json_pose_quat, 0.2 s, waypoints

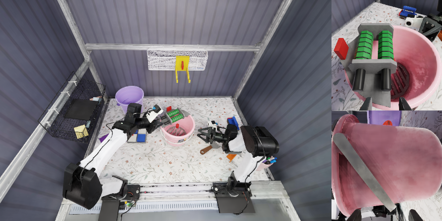R 305 -163 118, 31 95 -7, -1 -7 -100, 52. L 306 90 250, 42 -76 -50, -88 -48 0, 31. Camera -141 71 878, 64 -2 -76, -2 -100 1
{"right": {"position": [0.305, -0.163, 0.118], "rotation": [0.673, -0.722, 0.113, -0.113], "gripper": 0.052}, "left": {"position": [0.306, 0.090, 0.250], "rotation": [0.255, 0.745, -0.440, 0.433], "gripper": 0.031}}

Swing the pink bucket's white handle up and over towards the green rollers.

{"right": {"position": [0.304, -0.158, 0.119], "rotation": [0.673, -0.721, 0.118, -0.117]}, "left": {"rotation": [0.255, 0.745, -0.440, 0.432]}}
